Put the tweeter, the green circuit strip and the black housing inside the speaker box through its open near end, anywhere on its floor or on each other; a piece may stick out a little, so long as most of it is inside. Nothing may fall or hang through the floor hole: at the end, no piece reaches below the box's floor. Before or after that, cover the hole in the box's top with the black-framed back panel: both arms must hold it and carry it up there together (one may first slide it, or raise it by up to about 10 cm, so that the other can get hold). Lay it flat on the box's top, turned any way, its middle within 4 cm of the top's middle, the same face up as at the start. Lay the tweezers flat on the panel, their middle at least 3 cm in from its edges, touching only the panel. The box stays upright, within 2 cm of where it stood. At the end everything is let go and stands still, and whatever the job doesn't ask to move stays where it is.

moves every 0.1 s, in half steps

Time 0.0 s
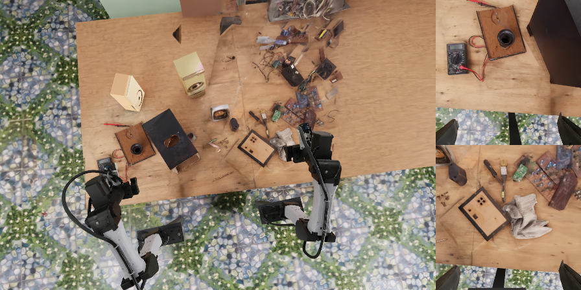C579 R583749295492589546599500517092 L409748260491588546598500519092

R500490498
R501480496
R495460497
R490438500508498500500
R438456507514496501500
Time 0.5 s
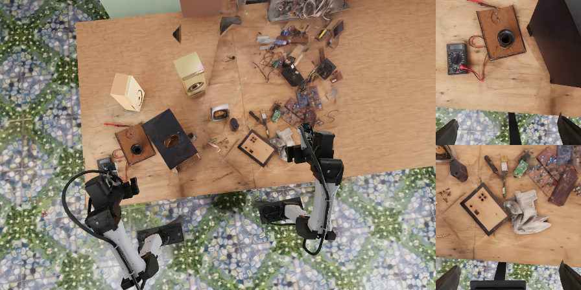C579 R582745293492590543598500518092 L409748260491588546598500519092

R385486515517492504500
R352508514517494506500
R354524507513502507500
R358524508513508507500
R359524510513510507500
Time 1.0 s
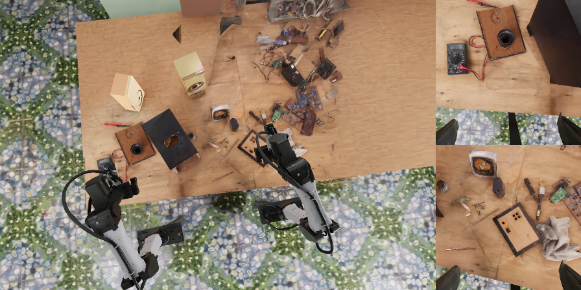C579 R551747296483584551595500532092 L409748260491588546598500519092

R357528518511510507500
R356536522509508504500
R356538522511506505500
R355532519513504505500
R371534513515504506500
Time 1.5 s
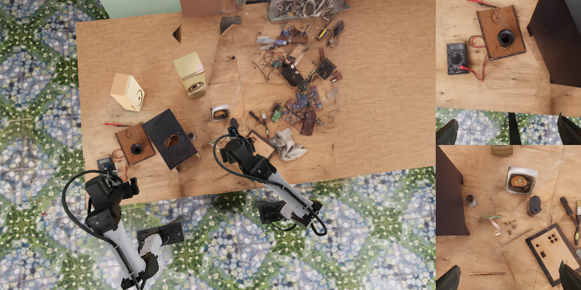C579 R515758299478580556593500537092 L409748260491588546598500519092

R384534510517502506500
R428544499518500509487
R469570484517496506487
R515594467514494501482
R538582456516492502488
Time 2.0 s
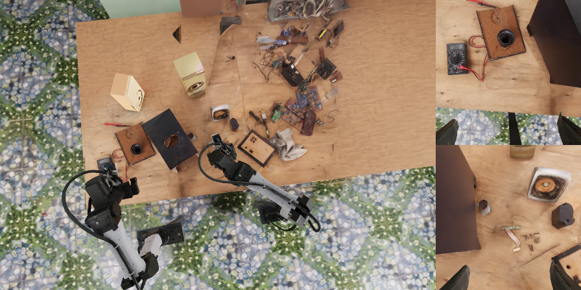C579 R501774299472573562592501540074 L409748260491588546598500519092

R549572451519490505481
R551578451521488505486
R551598453518486502481
R550614457516486500487
R526620486513488497490
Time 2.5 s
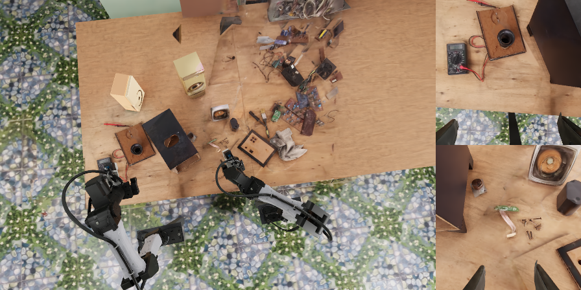C579 R512797289462562569588502547043 L409748259491588546598500519092

R507622514510490494500
R490602531504492493500
R493590529499494489500
R492546516499496496500
R494516507
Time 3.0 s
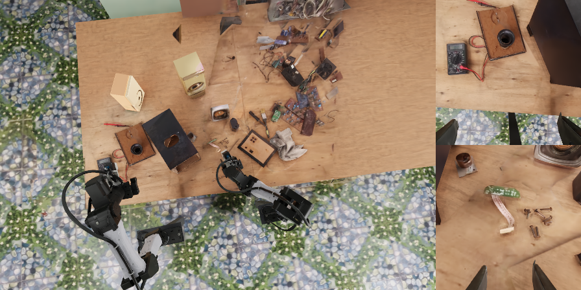C579 R511815293462561569587499549040 L409748259491588546598500519092

R495498503
R495496503
R495496503
R495496503
R497498503
R497498503
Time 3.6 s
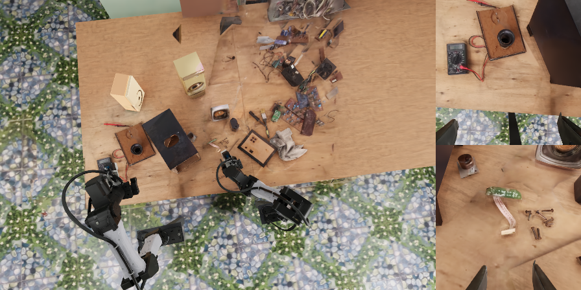C579 R510814293461560569587499550040 L409748259491588546598500519092

hold
hold
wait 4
R493502511
R487508519
R472520538500498500500
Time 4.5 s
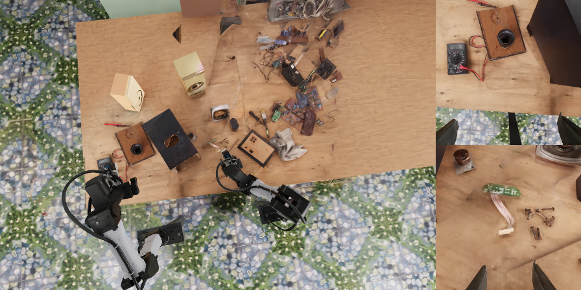C579 R511816294461561569587499550040 L409748259491588546598500519092

R460522554
R458524553
R464526545
R471518532
R478510523
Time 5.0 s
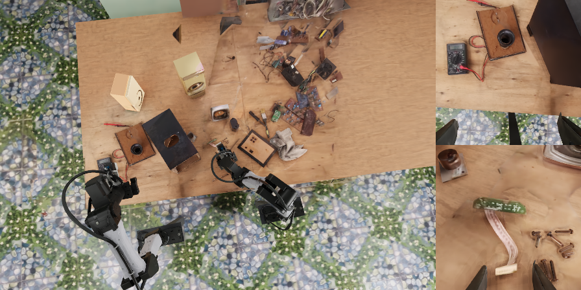C579 R504823304461561569587499550040 L409748259491588546598500519092

R484502513
R490502506
R493502502
R495502503
R498502501
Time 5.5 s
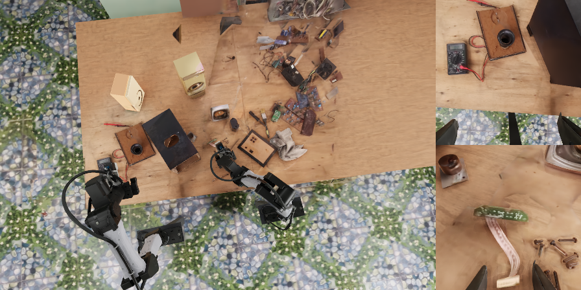C579 R503823305460560569586499550040 L409748259491588546598500519092

hold
hold
hold
R500502500500500500469
R500502500500500500469
R502502500500500498484
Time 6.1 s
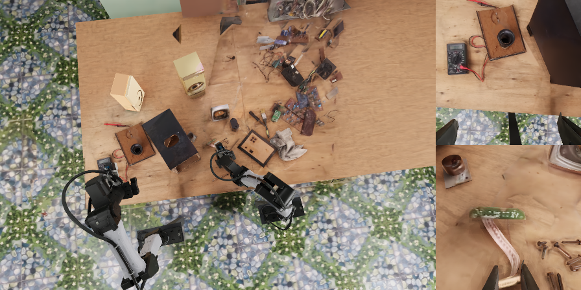C579 R502823305459560568586500551019 L409748259491588546598500519092

R502502500500500498490
R502502500500500498490
R502502500500500500490
R502496499
R503488495
R504472491
R506456485
